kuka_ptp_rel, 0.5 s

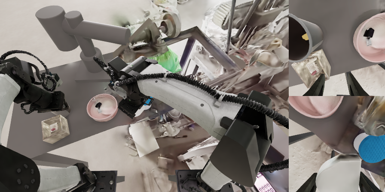R joints 46 104 91 -67 0 -8, 262 46 146, 11 12 -99, 81 -59 2, 67. L joints 28 86 71 -66 5 23, 266 348 148, 19 -1 -98, 7 -100 2, 39. Camera 22 1 623, 53 0 -85, -1 -100 -1

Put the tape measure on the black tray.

R: PTP_REL {A1 -7.72, A2 -13.62, A3 -14.41, A4 1.02, A5 -1.49, A6 -4.46}
R: GRIP(56.3)
L: PTP_REL {A1 -11.37, A2 5.17, A3 0.36, A4 3.67, A5 -0.74, A6 -2.37}
L: GRIP(39.7)
